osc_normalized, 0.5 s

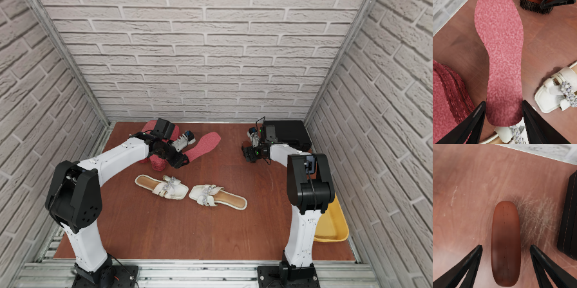R 513 -240 42, 55 21 -81, 34 -94 -1, 78. L 424 84 117, 34 -38 -86, -78 -63 -3, 56. Camera -52 -57 802, 63 -1 -78, 0 -100 1

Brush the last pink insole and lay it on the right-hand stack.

[0.007, -0.006, 0.283, -0.003, -0.011, 0.000, -0.69, 0.033, 0.437, -0.005, 0.049, -0.014, 0.458, 0.04]
